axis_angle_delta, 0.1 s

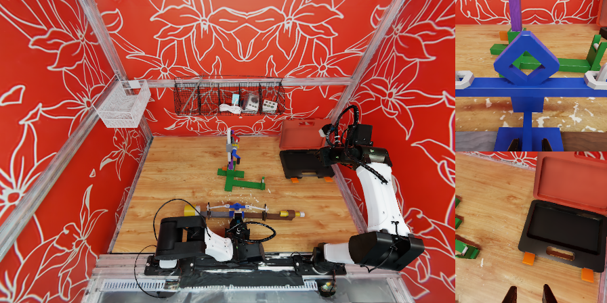R 352 -315 291, 66 19 -73, 28 -96 0, 20. L 178 26 58, 97 -3 -26, -3 -100 -1, 19. Camera -138 59 881, 65 1 -76, 0 -100 -1

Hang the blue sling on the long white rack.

right position: 0.0 0.0 0.0; gripper: 2.0
left position: 0.0 0.0 0.0; rotation: -0.06 0.93 -0.37 0.1; gripper: 1.7
